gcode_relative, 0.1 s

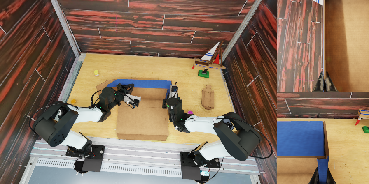R 331 -144 128, 95 4 -32, 4 -100 1, 10. L 334 79 191, 78 -61 -10, -13 0 -99, 2. Camera -159 16 883, 55 3 -84, 7 -100 1

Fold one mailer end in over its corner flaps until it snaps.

T1 G91 G1 X-0.2 Y0.7 Z-0.2 A0.0 B0.0 C0.0 S0.0
T2 G91 G1 X1.3 Y0.3 Z3.2 A-0.4 B-0.6 C-0.2 S0.0
